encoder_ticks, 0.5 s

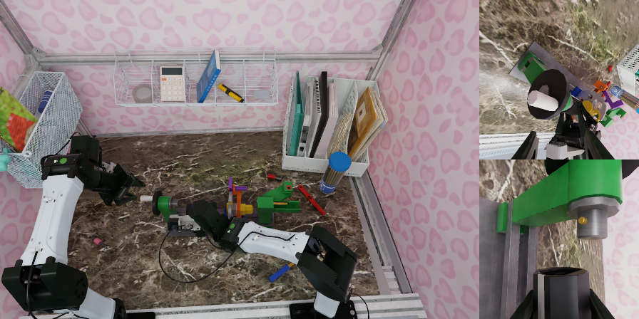R joints 57 101 65 -2 18 -51, 307 77 135, 65 47 -60, 69 -5 72, 45. L joints 3 93 96 -80 31 -41, 330 234 243, 22 -50 -84, 58 -62 52, 43. Camera -88 -45 979, 57 -3 -82, -5 -100 0
2697,3193,2785,2022,2249,1469,45,2081,3101,3141,1142,2397,1578,43

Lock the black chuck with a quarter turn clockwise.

2697,3195,2793,2082,2276,1459,2,2156,3139,3122,1080,2486,1458,43
